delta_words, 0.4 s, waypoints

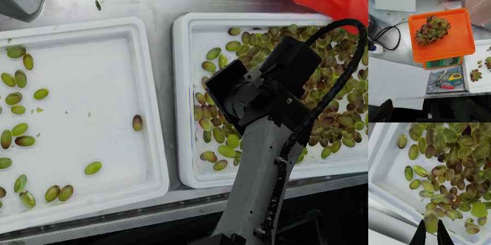R 469 953 28, 17 98 13, 61 0 -79, 17. L -300 668 -114, -1 88 47, 100 -2 4, 93. Camera 1054, 39 92 -2, 92 -39 0

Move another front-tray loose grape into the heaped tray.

R right 55 down 28 near 20 tipnear 4 tipleft 5 close 1 L right 0
